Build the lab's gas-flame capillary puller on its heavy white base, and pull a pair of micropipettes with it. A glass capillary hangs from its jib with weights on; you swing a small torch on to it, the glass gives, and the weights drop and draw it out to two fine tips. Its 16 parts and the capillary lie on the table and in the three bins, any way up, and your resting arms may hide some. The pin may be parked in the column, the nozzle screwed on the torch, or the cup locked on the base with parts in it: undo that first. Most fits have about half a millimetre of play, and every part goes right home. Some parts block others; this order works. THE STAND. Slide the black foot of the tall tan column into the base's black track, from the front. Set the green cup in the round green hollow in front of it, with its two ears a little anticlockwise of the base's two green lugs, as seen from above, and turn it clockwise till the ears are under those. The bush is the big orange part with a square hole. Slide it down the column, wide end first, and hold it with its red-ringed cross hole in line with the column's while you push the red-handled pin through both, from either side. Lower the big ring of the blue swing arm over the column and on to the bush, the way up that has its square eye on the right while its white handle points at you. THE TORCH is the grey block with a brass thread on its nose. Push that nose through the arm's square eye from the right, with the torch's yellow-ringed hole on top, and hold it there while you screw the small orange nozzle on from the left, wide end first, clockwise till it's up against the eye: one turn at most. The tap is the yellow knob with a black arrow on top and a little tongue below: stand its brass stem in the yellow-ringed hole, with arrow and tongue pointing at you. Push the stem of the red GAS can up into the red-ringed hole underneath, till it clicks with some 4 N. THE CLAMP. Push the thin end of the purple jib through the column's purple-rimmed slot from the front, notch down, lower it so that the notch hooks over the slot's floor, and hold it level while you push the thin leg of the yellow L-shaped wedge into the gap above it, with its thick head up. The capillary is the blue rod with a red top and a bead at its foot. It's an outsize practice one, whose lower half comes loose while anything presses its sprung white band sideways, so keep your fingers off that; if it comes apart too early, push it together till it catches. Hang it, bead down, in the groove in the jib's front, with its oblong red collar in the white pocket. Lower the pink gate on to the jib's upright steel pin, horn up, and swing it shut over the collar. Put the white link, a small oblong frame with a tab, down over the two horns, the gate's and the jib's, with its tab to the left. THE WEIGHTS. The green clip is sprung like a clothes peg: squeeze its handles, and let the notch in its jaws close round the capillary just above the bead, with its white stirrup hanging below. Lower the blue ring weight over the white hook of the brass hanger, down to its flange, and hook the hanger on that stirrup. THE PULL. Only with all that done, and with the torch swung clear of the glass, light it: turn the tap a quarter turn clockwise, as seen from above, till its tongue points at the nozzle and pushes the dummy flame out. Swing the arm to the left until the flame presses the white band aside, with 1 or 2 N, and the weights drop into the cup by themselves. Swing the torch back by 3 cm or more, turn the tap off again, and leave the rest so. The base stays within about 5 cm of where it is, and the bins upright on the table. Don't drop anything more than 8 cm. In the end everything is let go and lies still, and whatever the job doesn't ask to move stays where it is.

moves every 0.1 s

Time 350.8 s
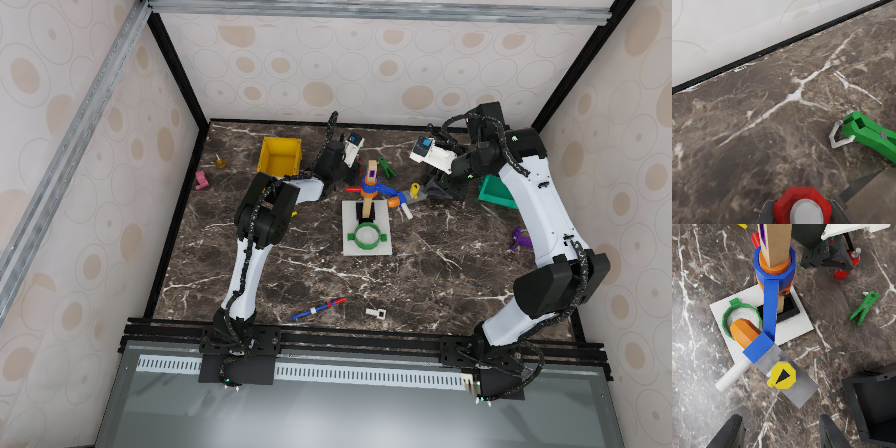C562 R549681367452585524540496592043 L514734423553551568579499439027

L500499501501500500474
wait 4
R495495499503498502511 L498485497497500502490
R491489497507496503511 L496471493494500504490
R491490496507496503506 L496471493494500504490
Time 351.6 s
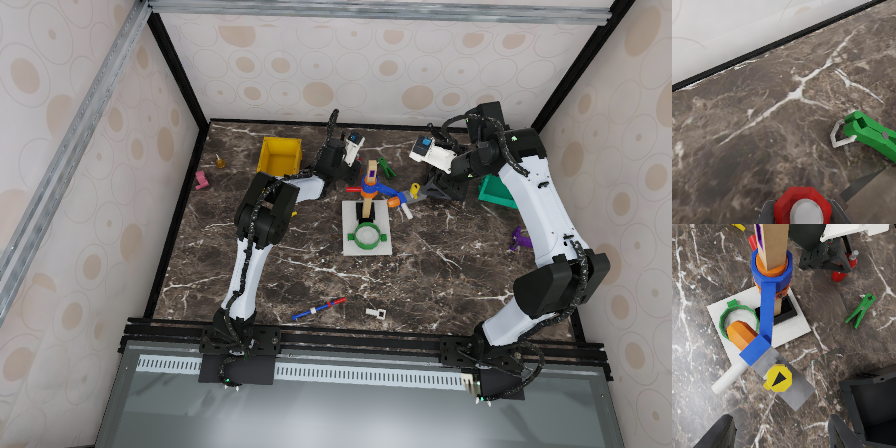C562 R548681368452584526540495592053 L513734423552554566579498439027

R490486494509495504500 L502462503495500503490
R487480491511494505500 L510455515
R486478491511494506500 L513454521
R482473486514492508500 L513461520500505501490
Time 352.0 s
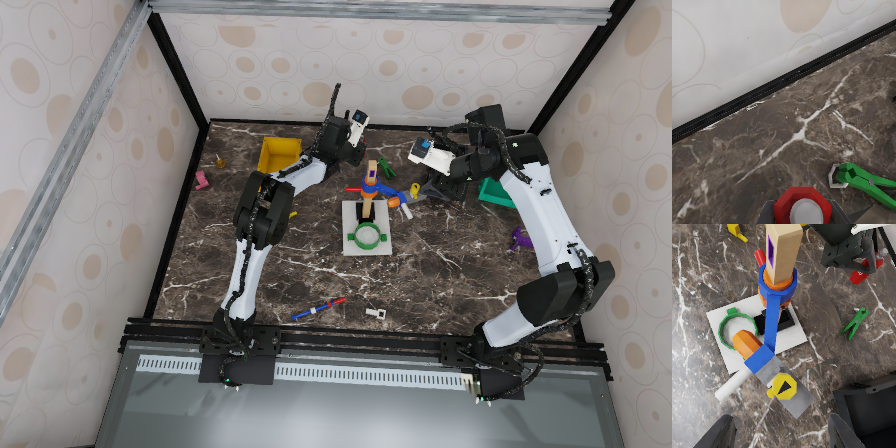C562 R546679367449581530537488592053 L517717431552551568580499439027

R479469481517490509500 L511480516497509505490
R475465478521488510500 L503494502496513507490
R473459478524488511500 L497496488497515508490
R472463480525488512500 L490494478498516507490
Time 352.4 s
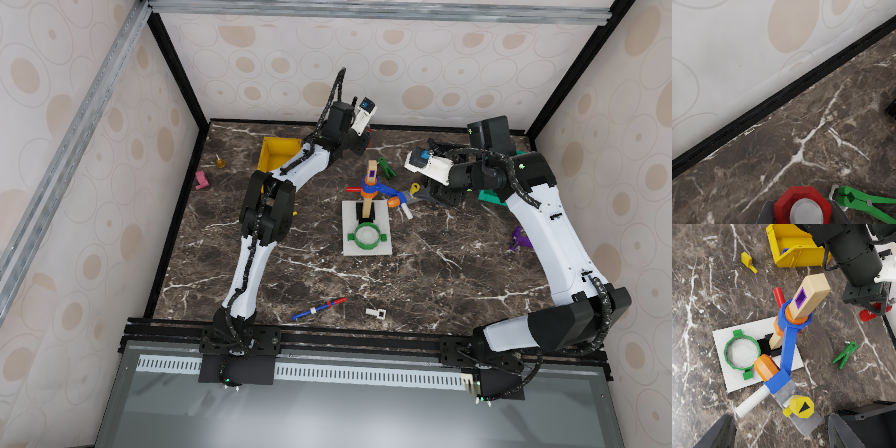C562 R540672360440571538528475592053 L520714433556554563573504432027

R472470482525488513500 L487484477501516506490
R473480483524488513500 L483472469503519505490
R474485484524488513500 L481457462505522504490
R479485489520491511500 L486453468506519502490
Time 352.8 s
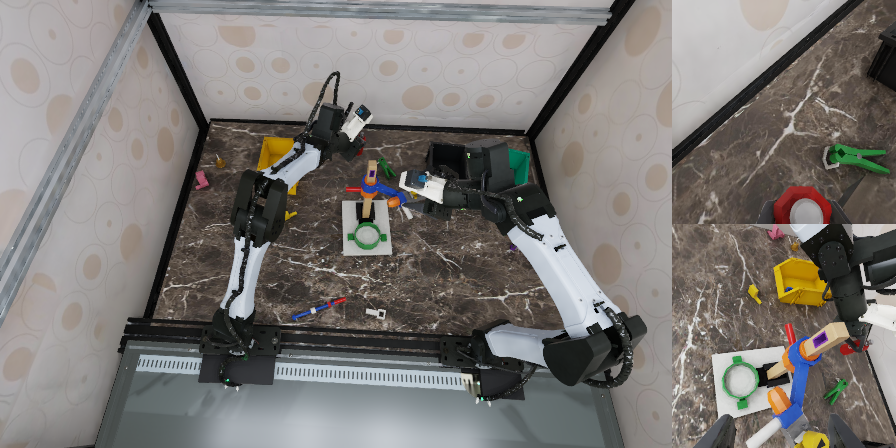C562 R533671353430558542521461590054 L515713427561558554562508422027

R480483489520491511500 L486452465507520501490
R479483487521491512500 L485459460506522501490
R482486487518492511500 L486472460503520502490
R482485485519492511500 L484470458504520501490
